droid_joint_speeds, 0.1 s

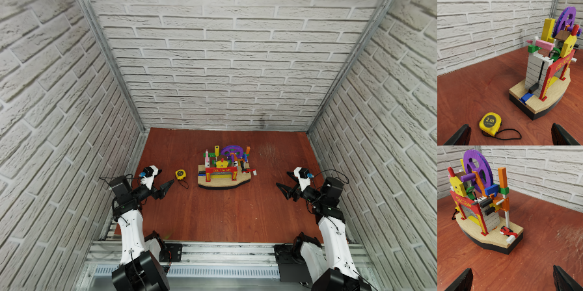R joints -21 46 27 -11 -62 -26, 262 -246 208, 69 68 -25, 69 -72 -3, 80. L joints 33 52 28 -12 69 33, 267 287 208, 75 -63 -22, -64 -77 1, 80. Camera -107 56 915, 62 -1 -79, 1 -100 2

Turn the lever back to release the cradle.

[-0.03, -0.03, -0.05, 0.03, 0.00, 0.02, 0.13, 0.00, 0.00, 0.00, 0.00, 0.00, 0.00, 0.13]
